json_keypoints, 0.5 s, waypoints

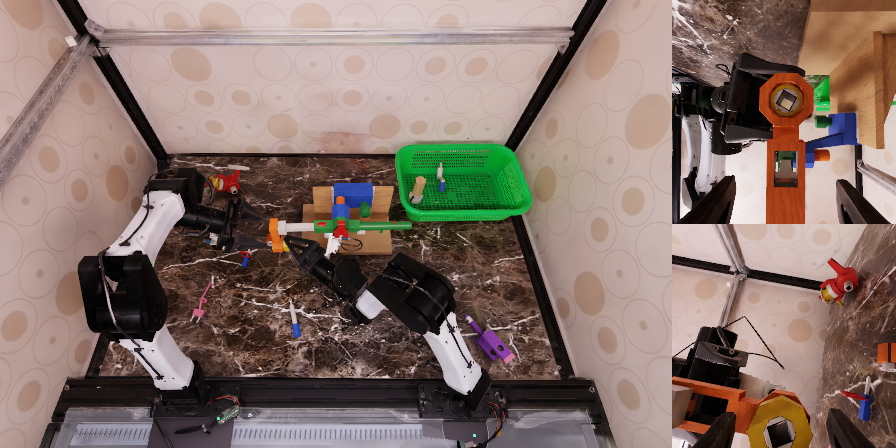R 343 99 125, 61 78 12, 18 1 -98, 58. L 343 167 190, 3 -87 -48, 100 2 2, 64. Camera -89 -15 912, 53 0 -85, 0 -100 0
{"right": {"points": [269.8, 5.3, 110.4, 336.2, 98.8, 163.1, 350.3, 99.5, 86.4]}, "left": {"points": [339.4, 272.4, 248.1, 384.9, 168.3, 190.9, 300.7, 166.6, 189.0]}}

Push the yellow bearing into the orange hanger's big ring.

{"right": {"points": [269.8, 5.4, 110.0, 337.2, 99.0, 156.6, 349.0, 99.6, 92.1]}, "left": {"points": [339.5, 272.3, 248.1, 384.9, 168.2, 190.8, 300.6, 166.6, 189.1]}}
